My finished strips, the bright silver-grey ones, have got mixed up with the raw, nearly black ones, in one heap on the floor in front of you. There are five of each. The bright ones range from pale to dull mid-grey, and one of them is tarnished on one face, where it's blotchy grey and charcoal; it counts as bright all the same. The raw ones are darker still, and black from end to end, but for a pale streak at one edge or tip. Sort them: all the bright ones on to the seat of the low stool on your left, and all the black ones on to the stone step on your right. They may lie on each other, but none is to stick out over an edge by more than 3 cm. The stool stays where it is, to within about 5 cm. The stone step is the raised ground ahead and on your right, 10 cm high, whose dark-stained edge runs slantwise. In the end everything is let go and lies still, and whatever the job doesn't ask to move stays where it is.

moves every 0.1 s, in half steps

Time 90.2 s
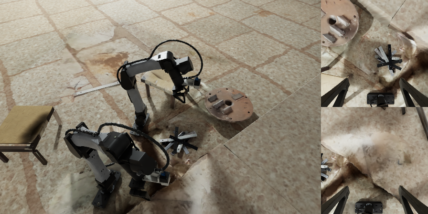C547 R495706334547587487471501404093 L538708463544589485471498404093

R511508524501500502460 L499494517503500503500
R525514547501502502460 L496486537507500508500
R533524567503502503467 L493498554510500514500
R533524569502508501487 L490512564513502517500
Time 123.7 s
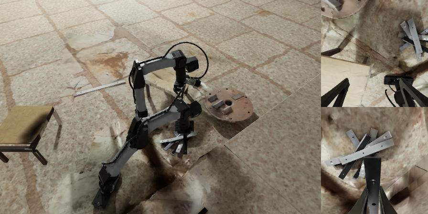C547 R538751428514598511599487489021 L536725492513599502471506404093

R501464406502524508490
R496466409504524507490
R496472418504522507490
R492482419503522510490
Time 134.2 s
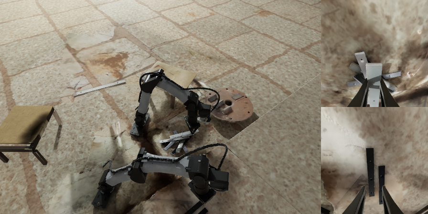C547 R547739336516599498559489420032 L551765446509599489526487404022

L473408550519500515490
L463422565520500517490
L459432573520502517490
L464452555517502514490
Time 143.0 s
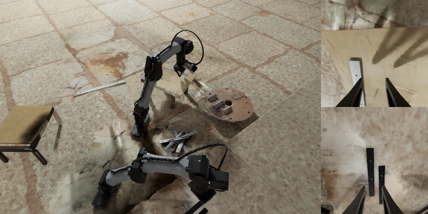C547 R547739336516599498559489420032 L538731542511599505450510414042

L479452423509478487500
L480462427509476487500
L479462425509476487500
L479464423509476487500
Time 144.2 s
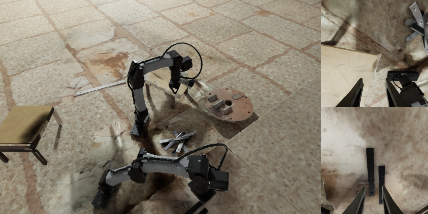C547 R547739336516599498559489420032 L527732499507600499471501404042

L476488426503472489500
L476490426503470489500
L476492426503470489500
L476494426502470487500
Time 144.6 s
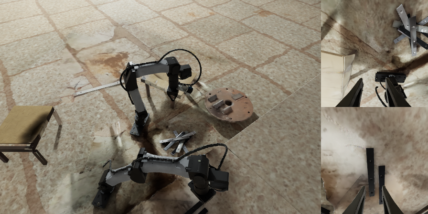C547 R547739336516599498559489420032 L522734485506600497478498402042

L476496428500470487500
L479500429500468487500
L481502430500468487500
L484506432500468487500
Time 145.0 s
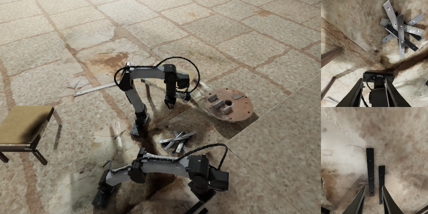C547 R547739336516599498559489420032 L518738471504600496485496401042

L486506431500466485500
L486510433498466486500
L488512433497466484500
L491514434495466485500
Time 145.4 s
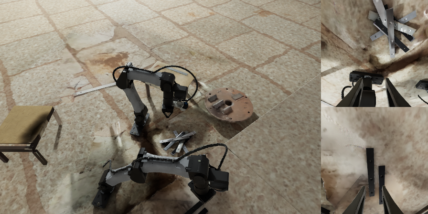C547 R547739336516599498559489420032 L513743458501600495493495400043

L494516433495466483500
L497522434493464483500
L499526435493466483500
L508512458494470481500
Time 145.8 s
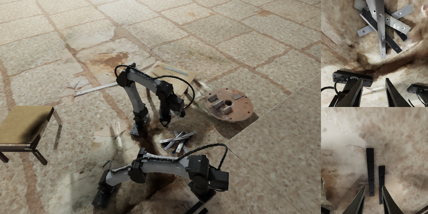C547 R547739336516599498559489420032 L508749447500600494502494400043

L514514462494472481500
L517518468495476483500
L514522469495480485500
L516512476495484485500
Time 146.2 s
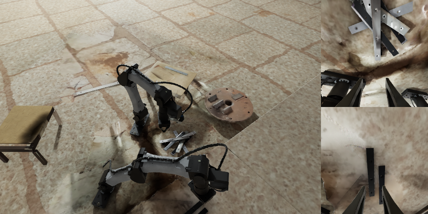C547 R547739336516599498559489420032 L507754442501600494510494401043

L520508482495486483500
L519508488495488483500
L516510491497492484500
L517508493497492484500
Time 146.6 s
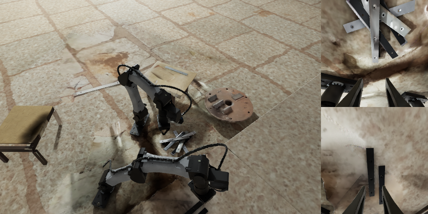C547 R547739336516599498559489420032 L507758440502600493514493401043

L519504492497494484500
L519504494497494484500
L519504494497494484500
L517502495497496484500
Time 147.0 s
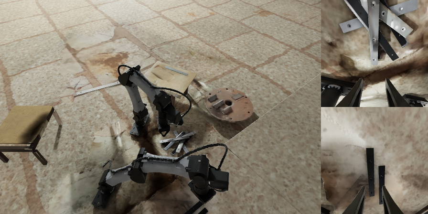C547 R547739336516599498559489420032 L507761439502600492515492401043

L517496495497496484500
L520490496497496484500
L518488499500496485500
L517488501500496485500
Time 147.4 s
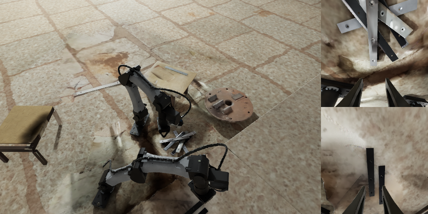C547 R547739336516599498559489420032 L507762439503600492515492401043

L517488501500496485500
L517486501500496485500
L515486500498496488500
L513488502499498490500
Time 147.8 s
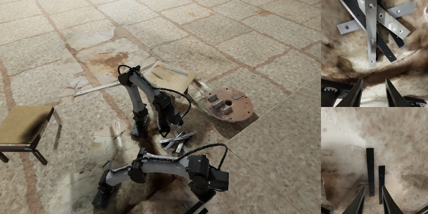C547 R547739336516599498559489420032 L507761438505599491515490402043

L511492503500498492500
L507494502
L505496503
hold
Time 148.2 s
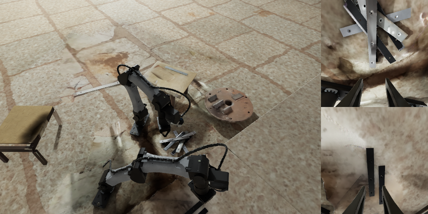C547 R547739336516599498559489420032 L508760438508599491516490402043

hold
hold
L502520499
L502542499
L500564500
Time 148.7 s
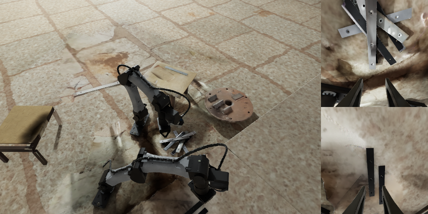C547 R547739336516599498559489420032 L508763438509599491516490402043

L500570500498502501500
L505552496
L508542493
L510538493
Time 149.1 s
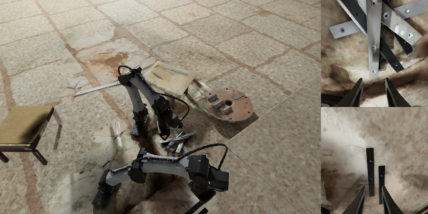C547 R547739336516599498559489420032 L509771439509599490516489402043

L505540496
L501538498
L501528498
L501526498
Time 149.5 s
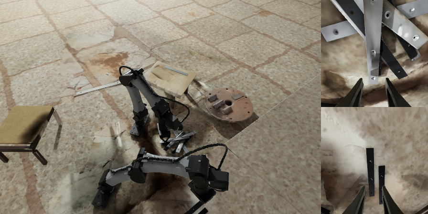C547 R547739336516599498559489420032 L509775438510599490516488402043

L499526498
L496530501
L496524501
L496522501
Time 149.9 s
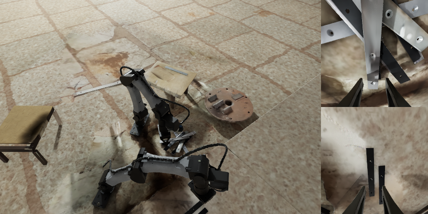C547 R547739336516599498559489420032 L510777438510599489516488402043

L496522501
L494520502
L493518504
L493514504
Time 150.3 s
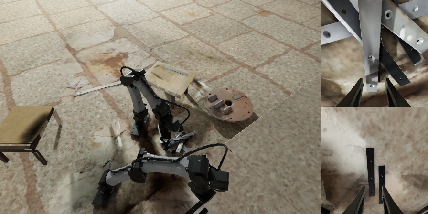C547 R547739336516599498559489420032 L510778437511599489516487402043

L491512505
L491514505
L491514505
L491512505
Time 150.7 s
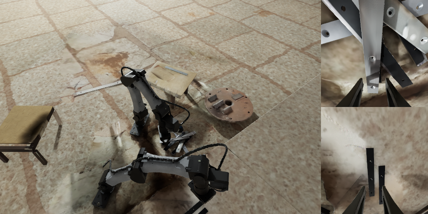C547 R547739336516599498559489420032 L510779438510599490516489402043

L494506502
hold
hold
hold
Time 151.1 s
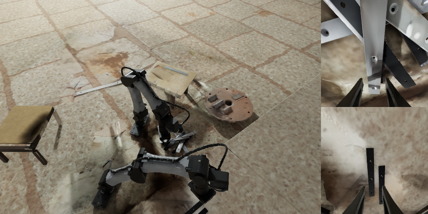C547 R547739336516599498559489420032 L509779438509599490515489402043

L500500500498500501472
L500500500498500501472
L500500500498500501485
L500500500500500500494
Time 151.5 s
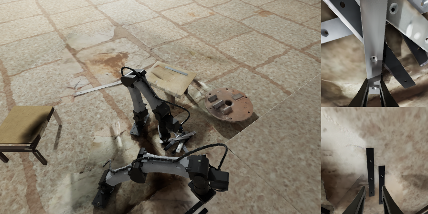C547 R547739336516599498559489420032 L509779438509599490515489402021

L500500500500500500494
L500500500500500500494
L500492500500500500479
L500486500
L500466500
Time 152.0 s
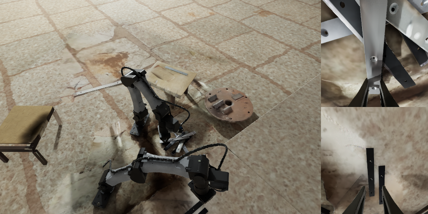C547 R547739336516599498559489420032 L509779438508599490515489402021

L500448500503500503490
L502420506507500504490
L509400508509500503490
L504394528512500505490
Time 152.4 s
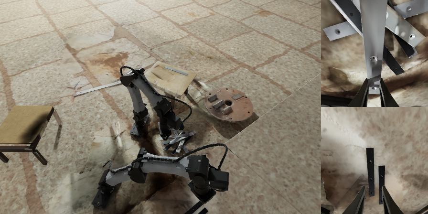C547 R547739336516599498559489420032 L510770438505600492515491402021

L498400549515500508490
L491414567516500510490
L488422572517502509490
L487446554514504506490
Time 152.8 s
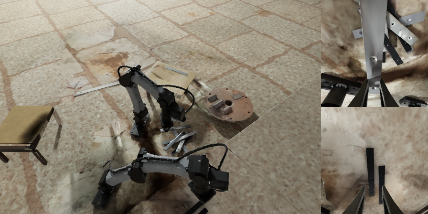C547 R547739336516599498559489420032 L510758446500600496518496402021

L489462533509506502490
L493476517506506498490
L501478510505504496490
L504480507503502495490
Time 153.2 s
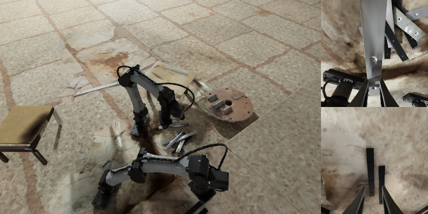C547 R547739336516599498559489420032 L508757448497600499516499401021

L507480504502502493490
L507482504502500493490
L507488502502500493490
L502494501
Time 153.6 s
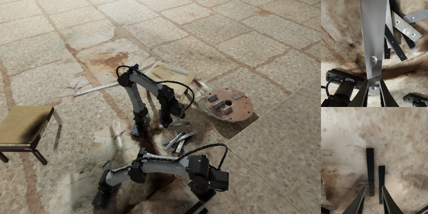C547 R547739336516599498559489420032 L509755449500600500515500401021

hold
hold
hold
hold
L502474508498502499490
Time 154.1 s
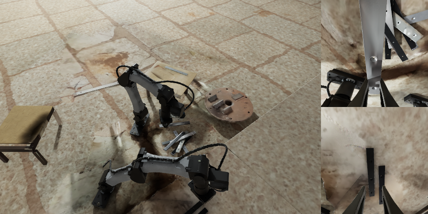C547 R547739336516599498559489420032 L509754449500600501515501401021

L501450518498506499490
L503434537499512496490
L498436555499516498490
L490450570502520501490
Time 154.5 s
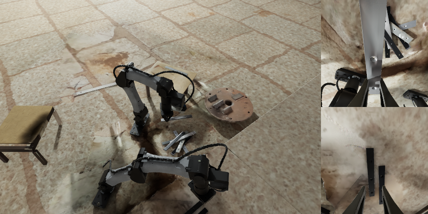C547 R547739336516599498559489420032 L512744454505600498514497401021

L488460577505524503490
L488466579507528502490
L490468578506530500490
R489500526499498502509 L494470577506532498490
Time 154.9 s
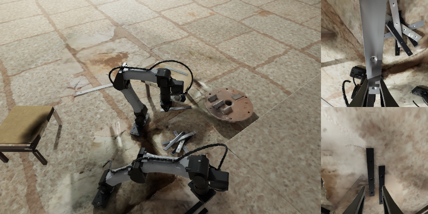C547 R546739336516599498559489420034 L511737468507600500508500400021

R481500554499498502509 L496472578506532498490
R473498577497496503505 L498476578506534498490
R476478589496496493500 L502478577506534498490
R480468585494498487500 L504480576506536498490
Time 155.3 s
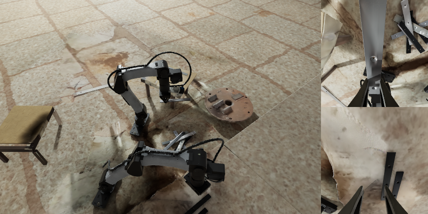C547 R541744349508600499563494423041 L510733482509600503501503400021

R479472577494500487500 L507482577506536498490
R481480575495502489500 L509486579505534503490
R479490577496502493500 L511490578505534503490
R477492578496502493500 L513492579503534503490
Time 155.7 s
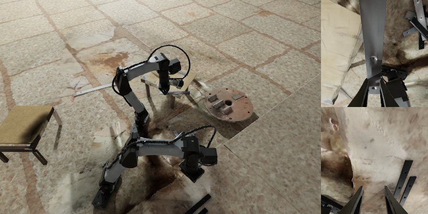C547 R537744362508600497566493425041 L510729495509599506492507401021

R475490578498500492500 L513492579503534503490
R473490577498502492500 L516492581502534501490
R473488577498502492500 L516494581501532502490
R473490577498502492500 L515496583501532502490
